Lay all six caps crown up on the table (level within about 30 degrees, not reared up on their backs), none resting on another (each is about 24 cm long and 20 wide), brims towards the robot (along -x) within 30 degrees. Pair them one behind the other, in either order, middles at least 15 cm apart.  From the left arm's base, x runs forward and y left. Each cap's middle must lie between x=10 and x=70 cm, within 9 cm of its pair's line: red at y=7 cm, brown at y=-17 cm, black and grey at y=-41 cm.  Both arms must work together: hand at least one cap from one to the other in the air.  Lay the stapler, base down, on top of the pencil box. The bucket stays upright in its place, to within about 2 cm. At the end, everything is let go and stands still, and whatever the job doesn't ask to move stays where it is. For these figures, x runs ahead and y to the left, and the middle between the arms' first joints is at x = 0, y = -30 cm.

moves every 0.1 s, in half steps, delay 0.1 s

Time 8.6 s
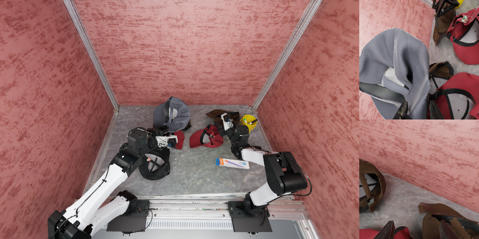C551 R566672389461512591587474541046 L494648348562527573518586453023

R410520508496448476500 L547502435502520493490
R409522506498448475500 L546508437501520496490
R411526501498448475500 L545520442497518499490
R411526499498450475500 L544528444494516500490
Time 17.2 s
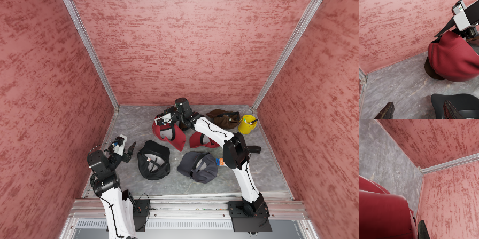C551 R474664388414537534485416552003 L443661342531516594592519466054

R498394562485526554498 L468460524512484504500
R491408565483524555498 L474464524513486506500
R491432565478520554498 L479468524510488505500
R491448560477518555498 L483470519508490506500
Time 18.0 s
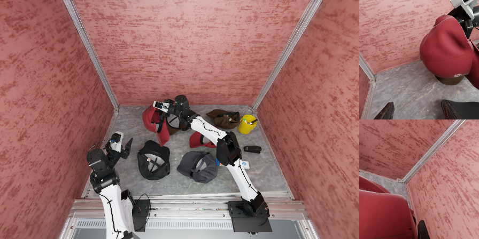C551 R469654403412510547530436570003 L439659346524513596595519473054

R502440529494514549498 L492474507506496506500
R502438525494514551498 L492480507506496506500
R503440520499512545498 L496488506504498505500
R499444515497512547498 L497494503
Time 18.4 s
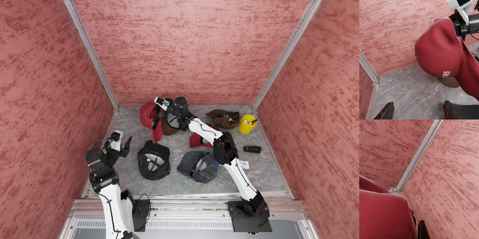C551 R468653407415499553546448572003 L438657346523511597595521475054

R499446511497512552498
R501446510496514561498
R505446507497514565498
R512446504498512566498
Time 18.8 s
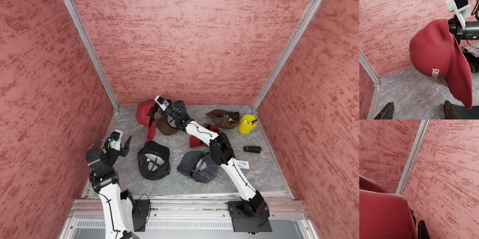C551 R466654409420487558558463572003 L438656347523511597594522475054

R519442500498512568498
R527436497501510563498
R530434494501508557498
R530436494504506549498
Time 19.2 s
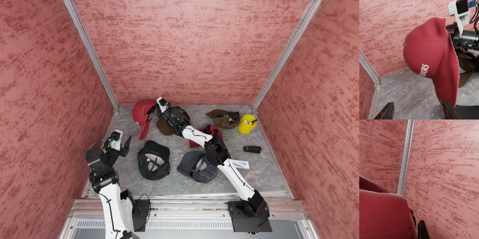C551 R466655410428473563568482571003 L438656347523511597594522475054

R528444495504506543498
R522458497504504530498
R518466496505504521498
R516464497506504517498
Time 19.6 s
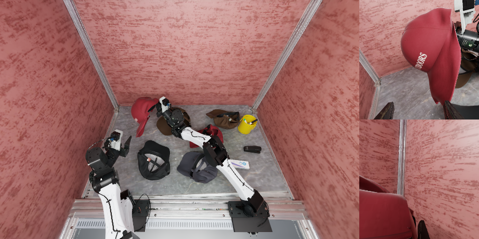C551 R467652409433464565571493570003 L438656347523511597594522475054

R516464497507504514498
R513468495506502513498
R511472496506502511498
R508478497505502507498
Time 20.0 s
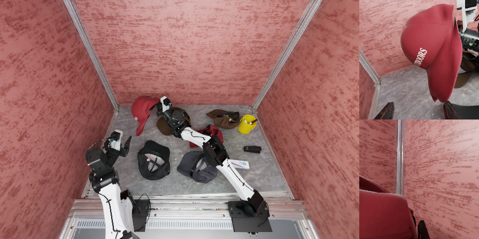C551 R468650409436460565572496569003 L438656347523511597594523475054

R504486499
R502492499
hold
R498504501
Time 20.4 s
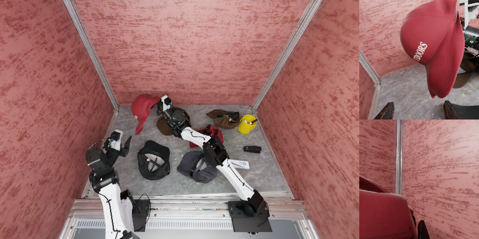C551 R469647409438456565573497568003 L438656347523511597594523475054

R498504501
R498504501
R497504499
R498504501
R498504501
R498504501
R498504501
R498504501
R501498504496502501498
R502492506493506505498
R503484509486510509498 L503498508
R505474513481514513498 L505498515503498501500
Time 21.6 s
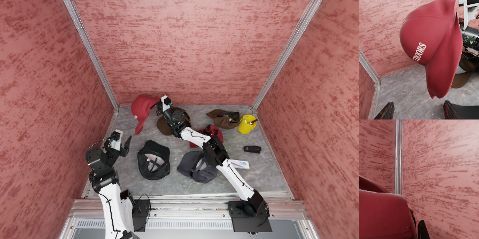C551 R469648409439458567574498567003 L438656347523511597594522475054

R506470513483514512498 L511498538504494501500
R508472512485512512498 L515496556507492502500
R510482511490508508498 L511496568506490500500
R511486509494504506498 L499494570508486499500
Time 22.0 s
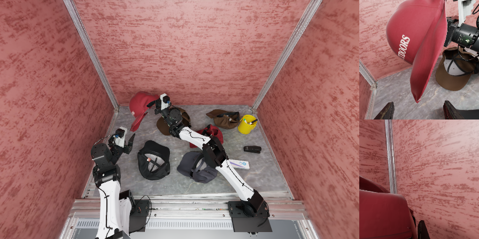C551 R469646410444461573578506562003 L442657352525512596594523473054

R510484505 L494484563511486501500
R507480502 L494474555513488500500
R507480502 L495466540515492501500
R506480500 L495470529513494500500
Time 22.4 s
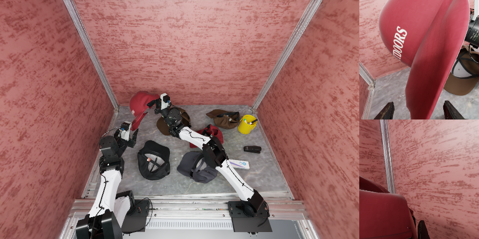C551 R469646411446462575579508561003 L443660362521514597594522476054

R506482500 L498478518510496499460
R506486500 L501484510508498497460
R504488499 L502486506506498498466
R503488497 L499486504506498498484
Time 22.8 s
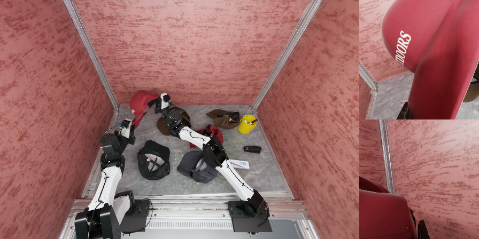C551 R469645411446462575579509561003 L442659365520512597595523478016

R501488497 L499488504506498500486
R501488496 L499488504506500500486
R501488496 L499488503504500501486
R501488496 L499490503
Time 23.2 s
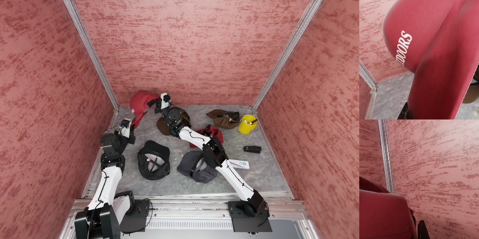C551 R470645411447462576579510560003 L442659365519511597595522479015

R501490496502498499528 L500490500
R501490496502498499528 L498490501
R499492496502498499519 L500490500
L500494500
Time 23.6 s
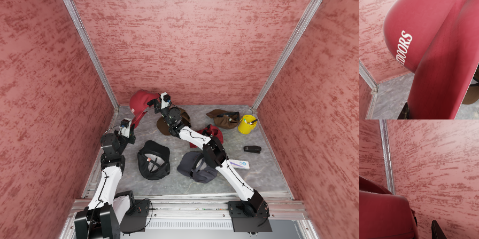C551 R469644411446461575579510561029 L442658365519511598595523479015

R501506502 L500496500
R499510504
R502512499
R505516496
R515522482
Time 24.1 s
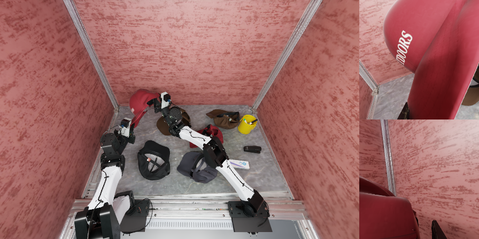C551 R470643410446460574578509562029 L442657366519510598595523479015

R524524471
R534526457 L492502507501496504490
R541522448 L485502512503492508490
R551530463497502492500 L465506527504484518490
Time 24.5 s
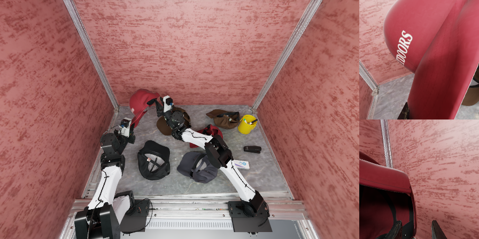C551 R474649406445464575578509561029 L442657366519510598595524480015

R554540479492502482500 L447508537505478526490
R555550500483500470500 L433512546505472534490
R556560516479498463500 L426514549506470540490
R560580528472496457506 L424520550504470547490
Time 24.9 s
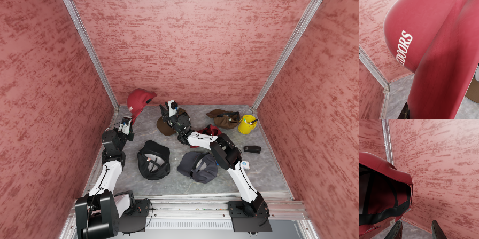C551 R482653402442473577579506562029 L436661372509512599593534487015

R556600527467494452506 L426524549501472551490
R549616519459492449506 L434530548497476552490
R546622510455490450500 L440536546495480553490
R549622502453490451505 L448544546491486554490
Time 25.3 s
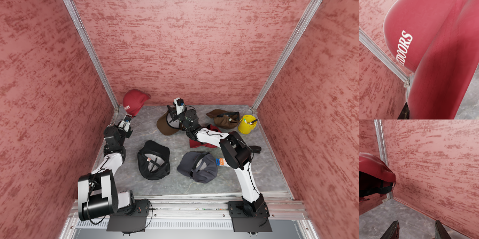C551 R492658406438491578579500562036 L427667380496515599585552496015

R556620497453490451500 L454550545489490555490
R563618493452488453500 L458550549490492556490
R569616487452488453500 L459548552492494558490
R571610480453488457500 L455542554494492557490
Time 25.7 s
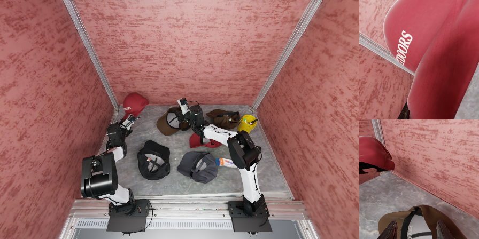C551 R502670407436521574575496566041 L420678389487520597568573494015

R569604474456486458500 L451538555499490558490
R560590471460486465500 L451536553502488554490
R552580472464486470500 L451540549505488551490
R538566476471488476500 L459552533506488542490
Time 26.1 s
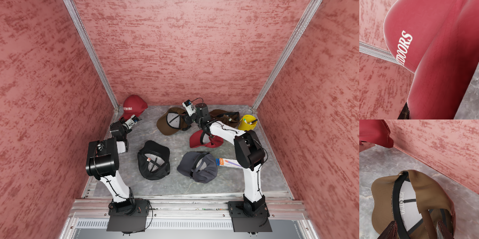C551 R512680406439543567572496569041 L414686398480519596549587493015

R530552481476488481500 L467560520507490532490
R516542490482490485500 L477562506505492521490
R505540496485492488500 L483558500506494513490
R498540501490494491500 L490544495502496506490
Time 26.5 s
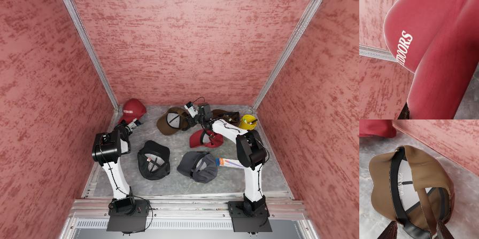C551 R517686404441556558569498572041 L410699403474516595533594493015

R494548502490496491500 L491536493496496501490
R496556501489496491500 L494534489482498496490
R496556501489496493500 L495548485469498490490
R498558501489498493500 L498562482457498487509
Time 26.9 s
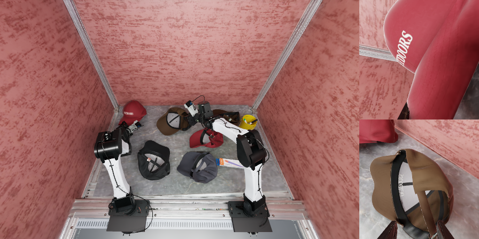C551 R517684404440556558568497573041 L409703403473516595531595493015

R497558499489498493500 L499576473445498483500
R498558501489498493500 L500590468443498482516
R500558500489498493500 L501604461438498481516
R499552498489498493500 L509598446450498484517
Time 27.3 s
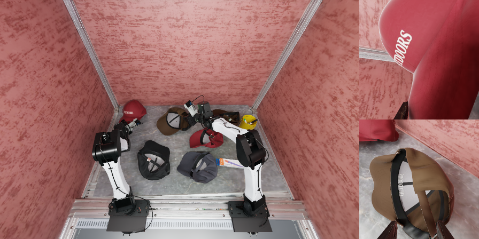C551 R517686404441557557568498573041 L409704404473528592534592482026

R501530497494498496500 L513564439466496488508
R500506500 L517532426480498492506
R499492503 L520518417485498494500
R499490503 L518498428490498495500
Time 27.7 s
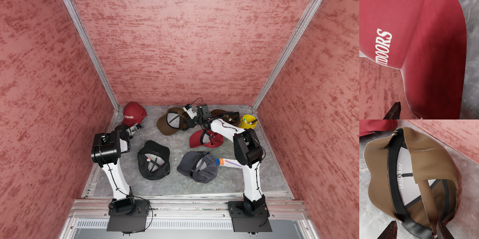C551 R517693404442561554567499574041 L410712398474542587537587469039

R499492503 L513482447492498494500
R499494503 L510478463494498496500
R501494502 L508488468490498495500
R501494502 L509508465485498493500
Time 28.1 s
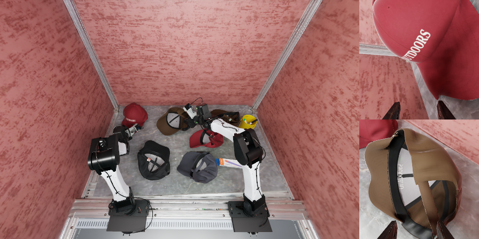C551 R517692404442561554567499574041 L412704393474539588537589472040

R501494502 L507520466482498491500
R501494502 L506520468483498493500
R501494502 L507518472485498493500
R501494502 L508520474485498493500
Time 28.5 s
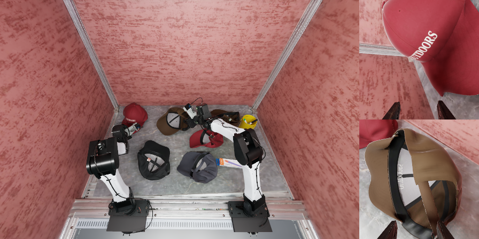C551 R517692404442561554567499574041 L412701391474540588537588471040

R501494502 L507516477487498494500
R501496502 L505512477487498494500
R500496500 L504510480489498493500
L502512480490498495500
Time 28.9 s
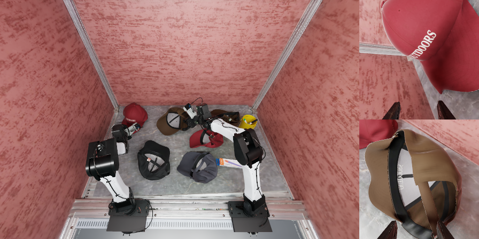C551 R517692404442561554567499574041 L412701391474542587537587469040

L502514482490498495500
L505518483490498495500
L505516483492498494500
L503514484492498494500
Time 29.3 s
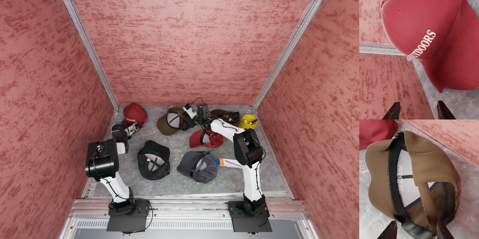C551 R517692404441560554567499574041 L412700390474543587538587468040

L502512487494498496500
L502514489494498496500
L503514490495498498500
L501512491
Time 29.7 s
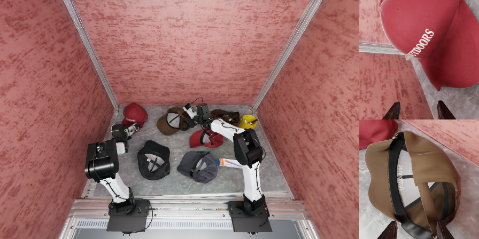C551 R517692404441560554567499574041 L412701389474545586539586467040

L502508493
L501506496
hold
hold
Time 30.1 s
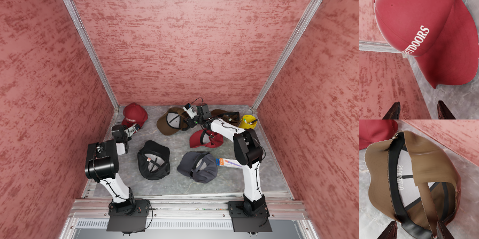C551 R517692404441560554567499574041 L412702388474546585540585466040

hold
R496504506 L505496502499502496500
R491506511499500503500 L508492506497504491500
R479516524 L520482510491510480500
R466526537 L532470519488514470500
R457542542 L546454524486520460500
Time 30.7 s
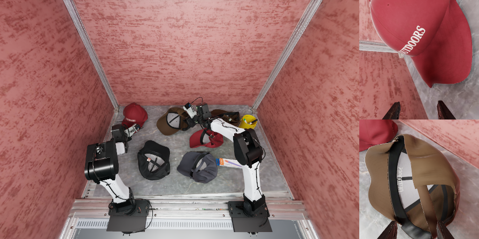C551 R516690406441559555567498574041 L413702388477550583543582463040

R459564533492500501500 L555454519482522453500
R469566521491500499500 L561460506476522449500
R471554514491500499500 L564466497473520446500
R477536508494500500500 L567464492470520445505
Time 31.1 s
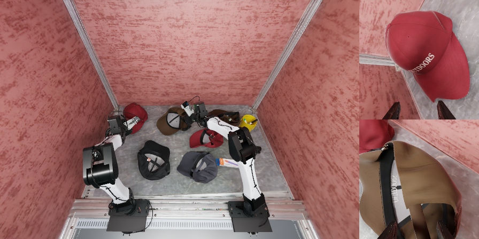C551 R512694411440558555567499574041 L420691393494557582554571455040

R480528505 L570458488470518443505
R485532499495500498500 L573452492470518443505
R485534499495498498500 L575450491468518443500
R485534499495498498500 L580458493467520442500
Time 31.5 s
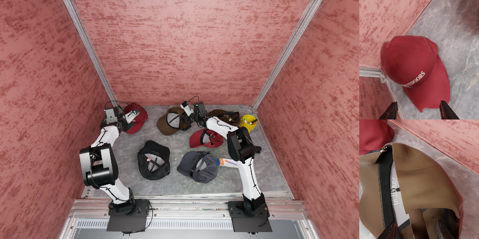C551 R512694412440558556568499574041 L428681394513564576566552445046

R485534501495500498500 L583470496465522442500
R487532500495500498478 L582488493461522442500
R492522501495500498478 L584490492460524440500
R496512501497500499481 L585482488465524440500
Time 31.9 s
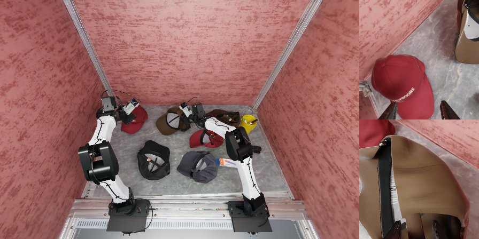C551 R510698412440559554567500574026 L436671395533565568571530437047

R501504502497502499492 L584474486466524440500
R503504501497502499491 L582470480468524439500
R503504501497502499492 L580466481468524439500
R501506502499500498485 L576464480471524440500
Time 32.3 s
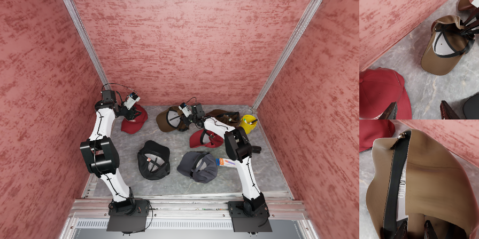C551 R509698412440559554567500574016 L443665396551563559571508430047

R501506502500500500485 L572464481471522440500
R501496502500500500485 L567468481473520446500
R501486502 L562472483477518451500
R499458503 L555478487479516457500
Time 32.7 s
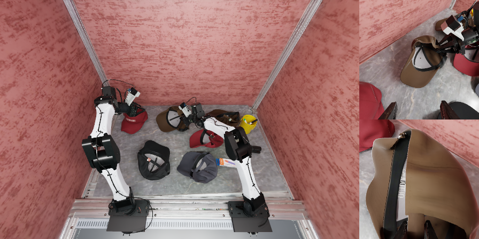C551 R509698412440559554567500574015 L451657394569554549565485425047

R499434504 L550482491482516462500
R499408504 L546488497484514467500
R499396503503498503490 L542494500486512473500
R499400504506492513490 L537500502490510478500
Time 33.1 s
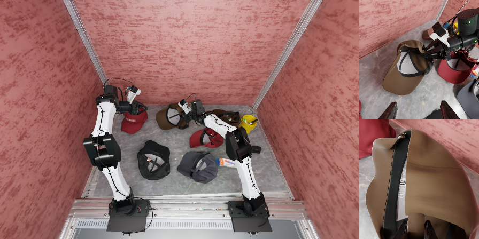C551 R508691413441560553567501574015 L457653393579545542558470424047

R497402510510484522490 L532504506492510482500
R496408514517478532490 L523506507495508485500
R500404523524474538490 L517508507495508487500
R503390528534472543490 L513508506496508489500
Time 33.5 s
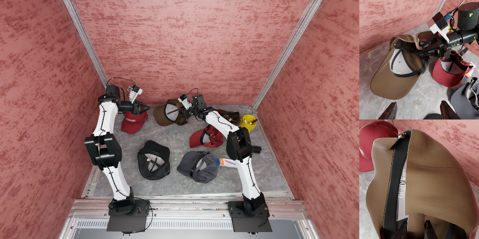C551 R507681415433554551563504578015 L460652393581543540556465425047

R501378527539472546490 L513510506497508491500
R495400517533476535490 L513510506497508491500
R496406506533476533490 L512508504499506490500
R496414499529478530490 L511506502497506492500
